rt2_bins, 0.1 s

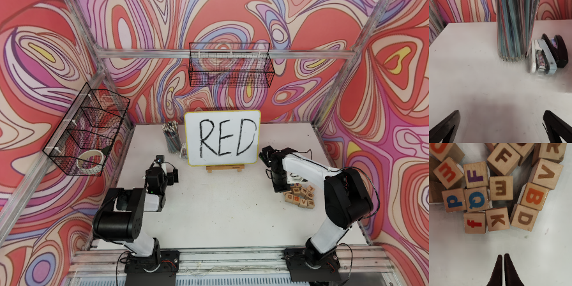R 273 -236 67, 4 -30 -95, -100 0 -4, 5. L 380 306 64, 89 7 -46, 5 -100 -5, 94. Camera -133 72 882, 64 -1 -77, -2 -100 0

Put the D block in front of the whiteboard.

0 128 128 128 128 128 128 243 128 128 128 128 128 128 0
